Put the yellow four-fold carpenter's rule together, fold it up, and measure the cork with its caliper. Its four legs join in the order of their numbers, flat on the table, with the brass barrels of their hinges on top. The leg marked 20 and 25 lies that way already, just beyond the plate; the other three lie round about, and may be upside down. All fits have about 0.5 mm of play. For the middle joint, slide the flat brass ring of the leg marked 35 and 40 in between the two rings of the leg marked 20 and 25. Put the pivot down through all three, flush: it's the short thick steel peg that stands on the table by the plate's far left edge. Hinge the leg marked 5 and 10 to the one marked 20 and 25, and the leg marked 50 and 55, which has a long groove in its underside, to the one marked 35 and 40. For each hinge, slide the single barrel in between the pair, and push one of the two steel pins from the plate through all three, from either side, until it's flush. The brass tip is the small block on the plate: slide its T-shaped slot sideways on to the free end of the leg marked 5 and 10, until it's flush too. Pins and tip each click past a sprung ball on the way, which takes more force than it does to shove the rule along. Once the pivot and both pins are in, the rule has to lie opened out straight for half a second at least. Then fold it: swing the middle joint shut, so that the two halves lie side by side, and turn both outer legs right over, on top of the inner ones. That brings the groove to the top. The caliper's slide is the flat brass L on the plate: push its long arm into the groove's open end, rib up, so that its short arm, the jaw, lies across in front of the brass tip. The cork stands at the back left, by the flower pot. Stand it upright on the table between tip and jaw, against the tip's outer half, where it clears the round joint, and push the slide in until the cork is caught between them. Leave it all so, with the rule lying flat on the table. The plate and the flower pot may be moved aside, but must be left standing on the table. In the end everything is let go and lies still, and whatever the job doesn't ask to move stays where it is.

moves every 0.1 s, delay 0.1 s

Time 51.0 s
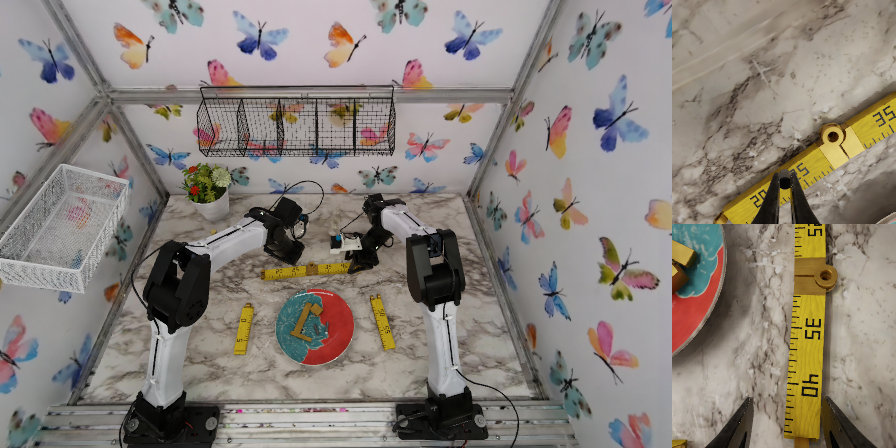C551 R505710385453587487484507599050 L464705394515594530589501454009

R505488513505509492500 L490487494
R508488511504507496500 L498495491499503499500
R506489508503505498500 L498495491
R503488506503504499500 L499493493
R502488506503503500500 L499493493
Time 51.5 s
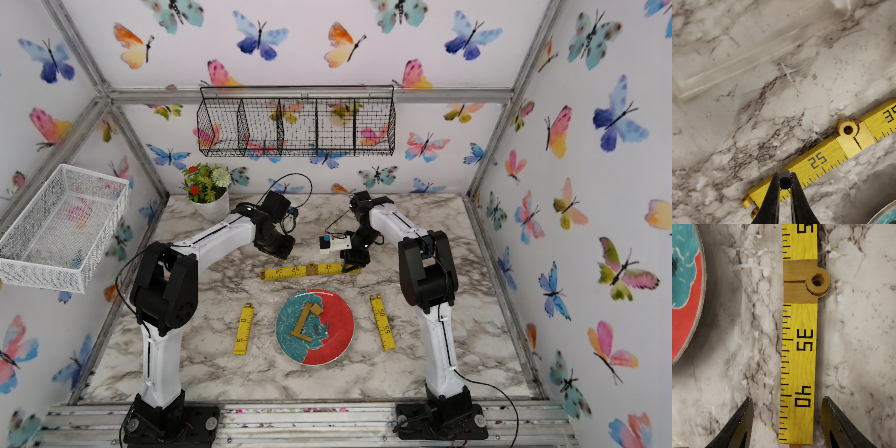C551 R505710387460591491490506599050 L462704394515594530589501454009

R502489505503502501500 L499492495
R501489504503502501500 L500491497
R500491504503501501500 L500493499
R499495502 L500498500
L500502500
